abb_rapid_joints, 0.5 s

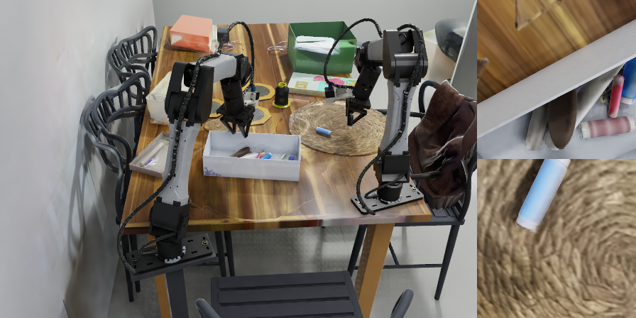R joints -17 103 73 -57 -13 -83, 332 -373 68, 12 20 -97, 91 -41 3, 53. L joints -40 121 106 -68 5 12, 327 17 101, 4 -15 -99, -79 -61 6, 41. Camera -790 398 873, 76 -26 -60, -33 -95 -1
T_ROB_R: MoveAbsJ [-17.4,103.1,73.2,-56.8,-13.2,-82.6], vmax, fine, tool0;
T_ROB_R: g_MoveTo 53.0;
T_ROB_L: MoveAbsJ [-39.8,120.8,106.2,-68.0,5.4,12.2], vmax, fine, tool0;
T_ROB_L: g_MoveTo 41.3;

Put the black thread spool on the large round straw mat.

T_ROB_R: MoveAbsJ [-17.4,107.0,68.0,-49.2,-13.3,-82.6], vmax, fine, tool0;
T_ROB_R: g_MoveTo 48.8;
T_ROB_L: MoveAbsJ [-40.6,122.8,97.7,-59.7,5.1,11.4], vmax, fine, tool0;
T_ROB_L: g_MoveTo 41.6;
